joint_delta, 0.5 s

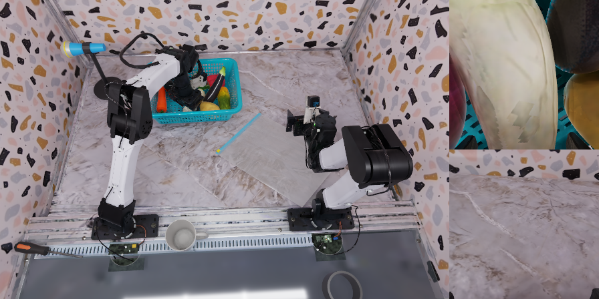R joints 1 89 12 60 -1 -3, 360 -293 83, 96 4 -28, 6 -100 6, 90. L joints -24 137 120 -71 4 14, 431 111 39, 1 -8 -100, -60 -80 6, 66. Camera -187 8 842, 47 -2 -88, -4 -100 0

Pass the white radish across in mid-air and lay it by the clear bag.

L500498476516494488474
